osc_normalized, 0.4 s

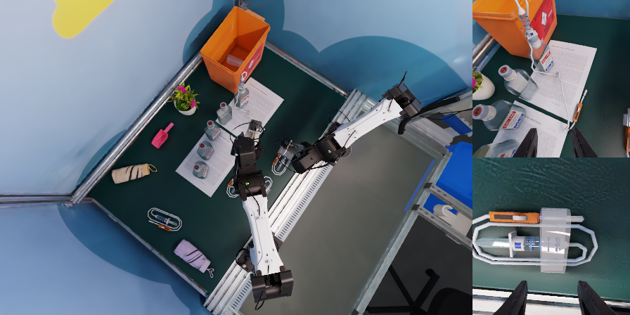R 93 -129 51, 21 2 -98, 10 -99 0, 48. L 305 -26 229, 43 -67 -61, -89 -43 -15, 36. Camera 211 167 941, 11 -14 -98, -80 -60 0

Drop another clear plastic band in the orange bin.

[0.028, -0.008, -0.178, -0.008, 0.004, -0.030, -0.03, 0.000, 0.000, 0.000, 0.000, 0.000, 0.000, 0.21]
